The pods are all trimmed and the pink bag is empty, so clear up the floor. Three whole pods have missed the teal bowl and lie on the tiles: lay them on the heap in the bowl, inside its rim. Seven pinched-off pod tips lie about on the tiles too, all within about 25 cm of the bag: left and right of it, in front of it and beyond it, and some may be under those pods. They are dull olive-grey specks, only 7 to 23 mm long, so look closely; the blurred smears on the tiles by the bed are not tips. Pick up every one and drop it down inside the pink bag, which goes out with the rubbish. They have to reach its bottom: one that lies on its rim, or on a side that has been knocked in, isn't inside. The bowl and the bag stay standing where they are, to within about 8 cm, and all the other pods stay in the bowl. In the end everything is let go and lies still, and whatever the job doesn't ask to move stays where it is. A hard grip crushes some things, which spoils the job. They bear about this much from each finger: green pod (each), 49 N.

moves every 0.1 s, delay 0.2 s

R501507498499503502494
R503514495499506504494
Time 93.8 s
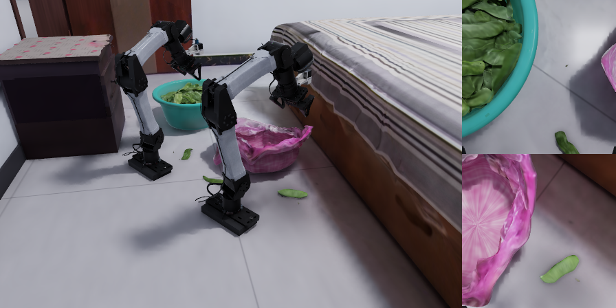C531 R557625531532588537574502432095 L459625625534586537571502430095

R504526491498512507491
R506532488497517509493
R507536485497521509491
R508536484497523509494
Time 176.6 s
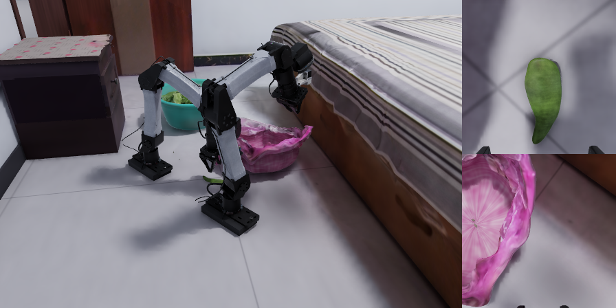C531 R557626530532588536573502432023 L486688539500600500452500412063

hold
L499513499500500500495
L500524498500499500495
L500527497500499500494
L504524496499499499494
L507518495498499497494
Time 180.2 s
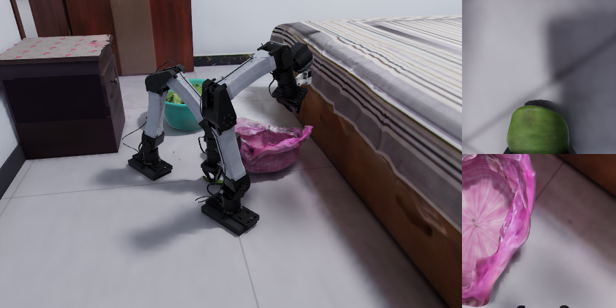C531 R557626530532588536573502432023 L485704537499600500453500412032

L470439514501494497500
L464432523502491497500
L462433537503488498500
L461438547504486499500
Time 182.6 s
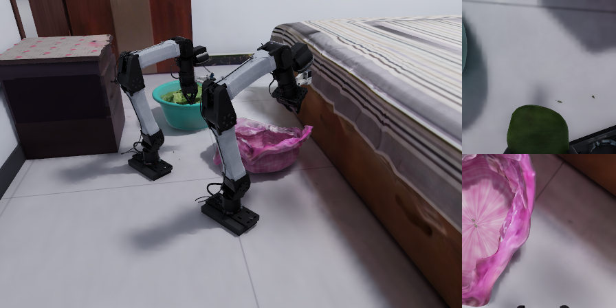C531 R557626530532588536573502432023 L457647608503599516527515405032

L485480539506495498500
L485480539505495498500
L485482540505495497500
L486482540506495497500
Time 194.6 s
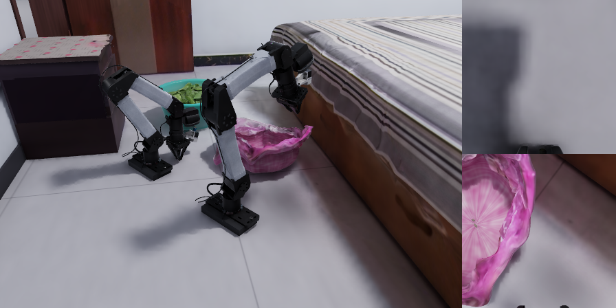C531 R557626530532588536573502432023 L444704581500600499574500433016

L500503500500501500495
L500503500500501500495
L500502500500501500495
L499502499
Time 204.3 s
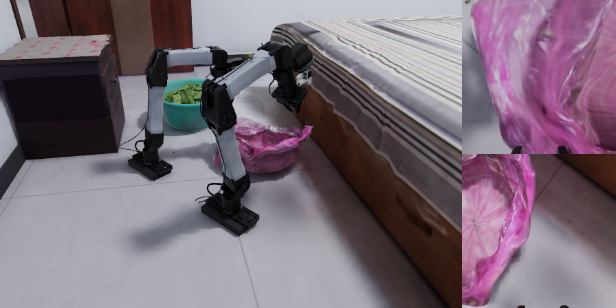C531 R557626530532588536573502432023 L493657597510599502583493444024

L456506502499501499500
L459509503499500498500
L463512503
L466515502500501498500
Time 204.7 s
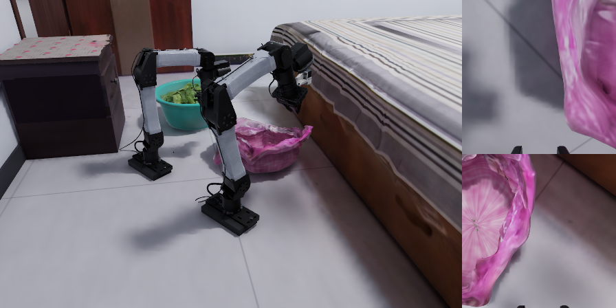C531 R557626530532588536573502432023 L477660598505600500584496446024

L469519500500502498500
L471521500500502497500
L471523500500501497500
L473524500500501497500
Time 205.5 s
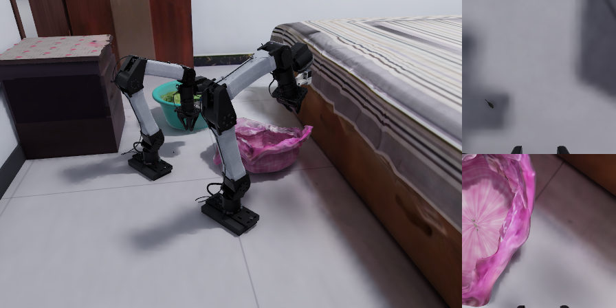C531 R557626530532588536573502432023 L454678598500600497587498450024

L479528502503501497500
L481525503503501497500
L486518505504501497500
L490513506504502497500
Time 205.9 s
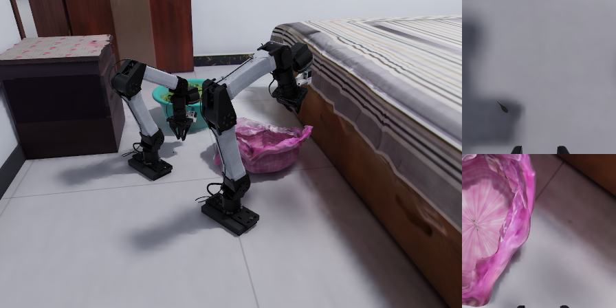C531 R557626530532588536573502432023 L444689596499600495588498452024

L492511506504502497500
L492510504504501498500
L493509503503501498500
L495506503503501498500
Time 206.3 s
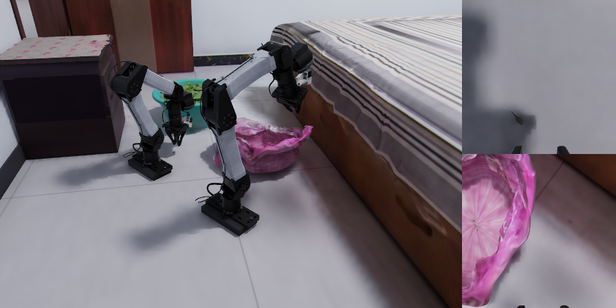C531 R557626530532588536573502432023 L440695596499600496588499453024

L495505503503501498500
L497502503503501498500
L497502502502501498500
L497502502502500498500
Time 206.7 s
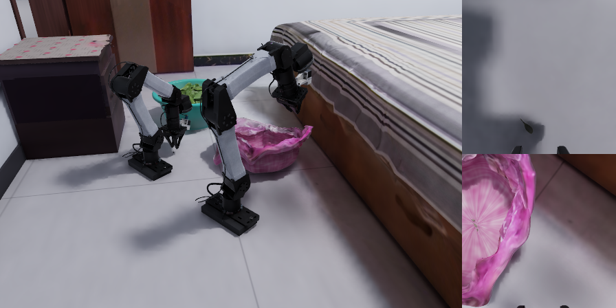C531 R557626530532588536573502432023 L437698596499600497588500453024

L496503501
L496502500
hold
L500498501502501498500
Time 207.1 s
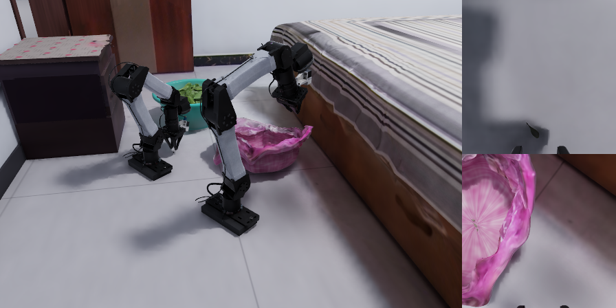C531 R557626530532588536573502432023 L436700596499600498589500454024

L501498501
L500498501
hold
hold
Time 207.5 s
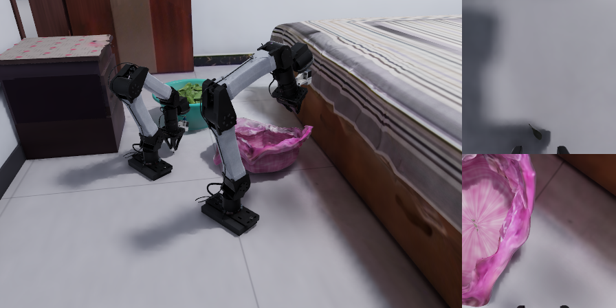C531 R557626530532588536573502432023 L436700597499600499589500453024

hold
hold
hold
L501507500
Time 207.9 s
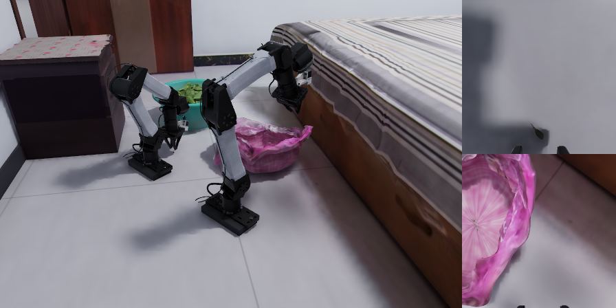C531 R557626530532588536573502432023 L436700597500600500588500453024

L501514501
L501514501
L502511503
L503506505
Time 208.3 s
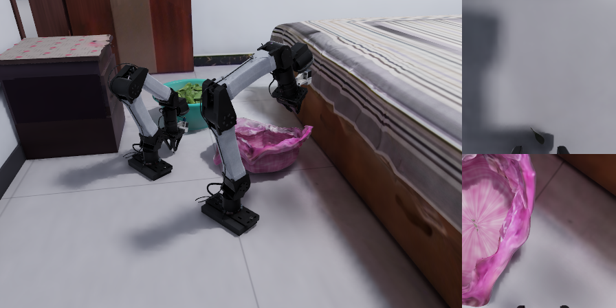C531 R557626530532588536573502432023 L435702596500600499588500453024

L502506504
L501505502
L501503501
L500503500499500500495
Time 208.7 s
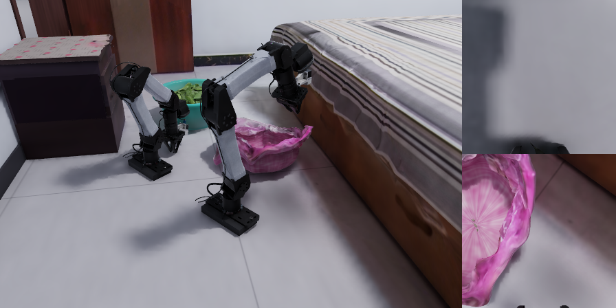C531 R557626530532588536573502432023 L435704597500600500588500453024

L500504500499500500495
L500504499499500500495
L500504499499500500495
L500504499499500500495
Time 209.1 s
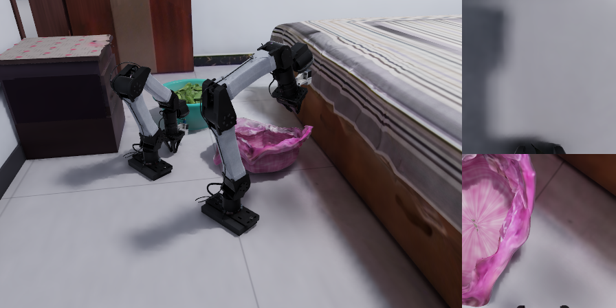C531 R557626530532588536573502432023 L435704597500600500588500453019

L500503499499500500495
L500503499499500500495
L501503499500500500495
L500503498499500500495
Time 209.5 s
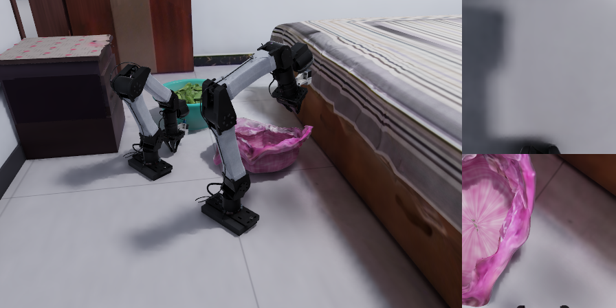C531 R557626530532588536573502432023 L436704597501600500588500453012

L500503498499499500495
L500503497
L500503497
L500496497
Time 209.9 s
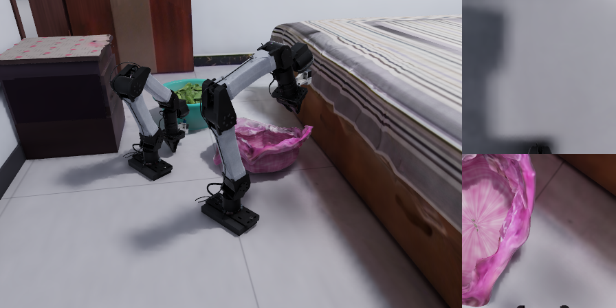C531 R557626530532588536573502432023 L436704598501600501588500453004

L500489497
L500474498499500500509
L500460498
L502463502
L500476499
L497491493497500502500
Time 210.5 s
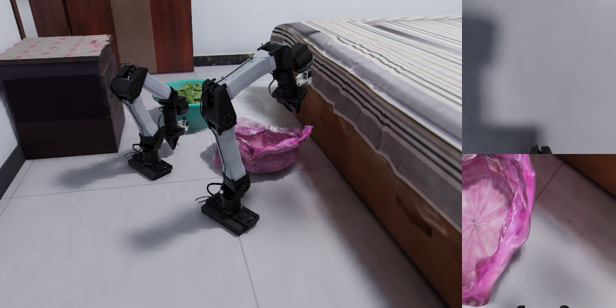C531 R557626530532588536573502432023 L436698598501600501588500453004

L498494494497500501500
L500494498
L501494499
L501494501
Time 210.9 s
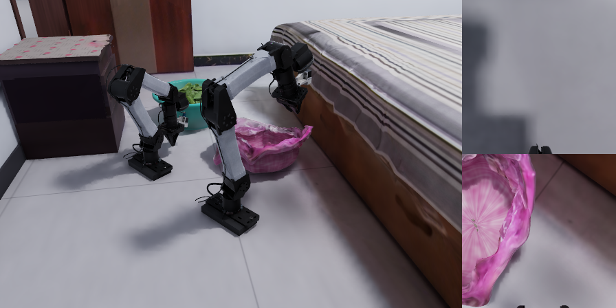C531 R557626530532588536573502432023 L435696597500600500588500453004

L502494502
L502496502
L501498501
hold
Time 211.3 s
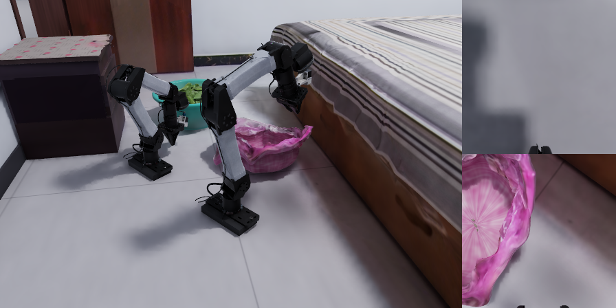C531 R557626530532588536573502432023 L435694597500600499588499453004

hold
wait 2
L508492501
L515484501500501499500
L528470501500502498500
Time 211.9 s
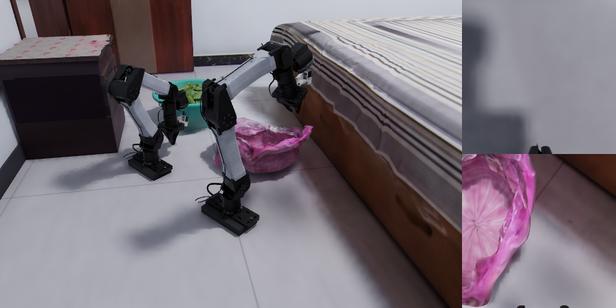C531 R557626530532588536573502432023 L436694597501600499588499453004

L535462499499502497500
L541456496498501497500
L543454494497500497500
L545454493497499498500
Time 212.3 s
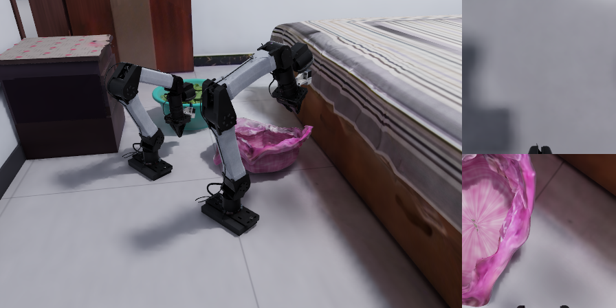C531 R557626530532588536573502432023 L446683599505600503585497448004

L547456492497498499500
L550460491497498499500
L552463491497498499500
L546473491498497500500
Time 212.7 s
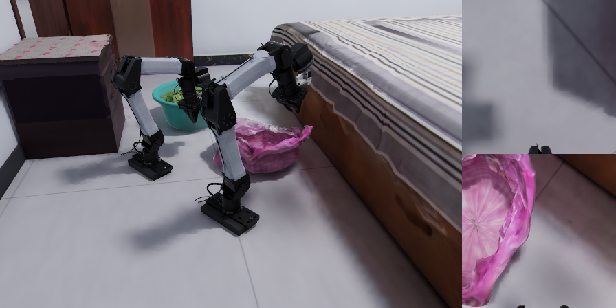C531 R557626530532588536573502432023 L464666599512599503582492443004

L540482492498497500500
L536491491498497501500
L537494492499498501500
L541497492
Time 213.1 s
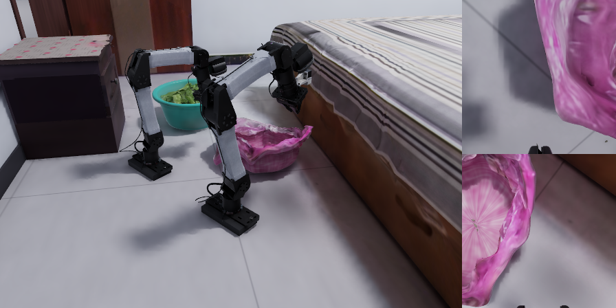C531 R557626530532588536573502432023 L481655597516599503581489442004

L542499492500499500500
L543502493500499500500
L542505493500499499500
L544507492501499499500
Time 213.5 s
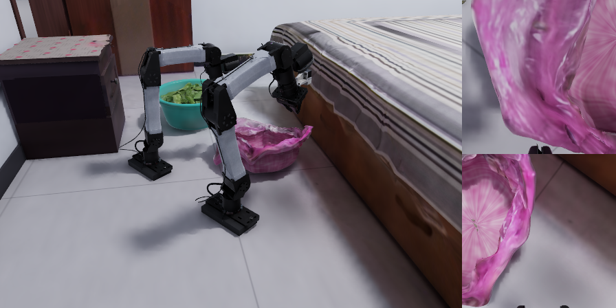C531 R557626530532588536573502432023 L494653594517599501580487441004

L544510492501500499500
L546512492502500498500
L546515494502500498500
L546518494502499497500
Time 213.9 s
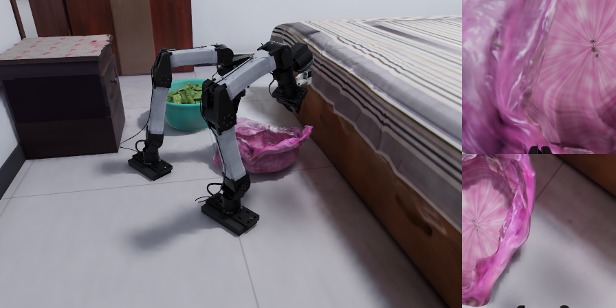C531 R557626530532588536573502432023 L507654590518598500578486440004

L547521495503499497500
L545525495503499497500
L545528496503500497500
L542533497503500498500
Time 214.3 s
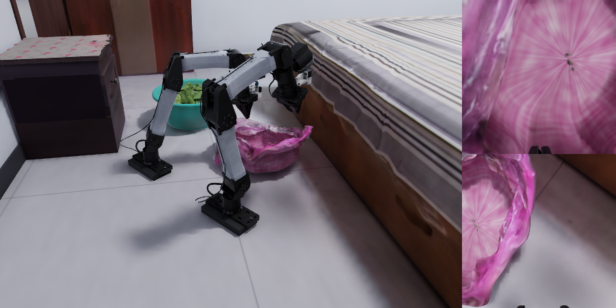C531 R557626530532588536573502432023 L520658587520598500577484438004

L540536498504500498500
L533539499503500500500
L526539500503499500500
L521533502503499500500
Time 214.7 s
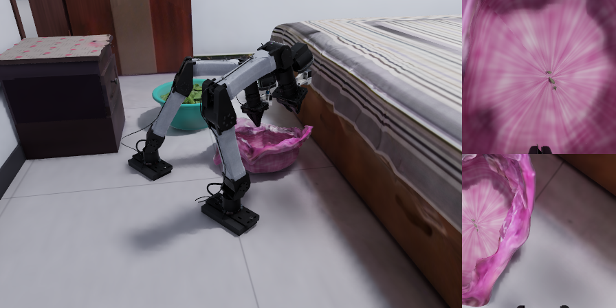C531 R557626530532588536573502432023 L531667584520598500576484437004

L515530503503499500500
L510529503503499502500
L507529503502499503500
L504529503502499504500
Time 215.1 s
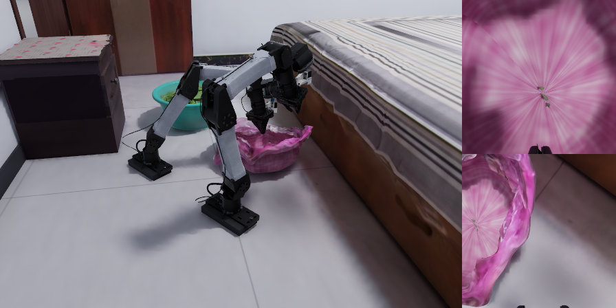C531 R557626530532588536573502432023 L536674584520598500576484437004

L503528503502499503500
L503526503502499503500
L502525503502499503500
L502523503502499503500
